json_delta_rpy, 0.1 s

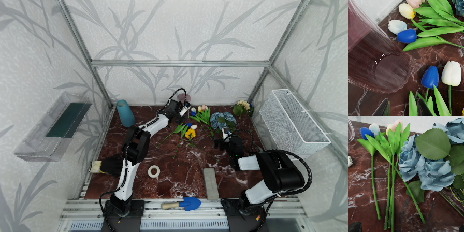R 382 -267 80, 91 7 -42, 13 -98 12, 94. L 523 -8 123, 58 -43 -69, -72 -67 -19, 29. Camera -104 56 882, 64 -1 -77, -1 -100 0

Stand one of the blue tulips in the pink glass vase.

{"left": {"position": {"x": -2.9, "y": -0.6, "z": -4.4}, "rotation": {"roll": 1.9, "pitch": 1.9, "yaw": -1.0}, "grip": 0.30}}
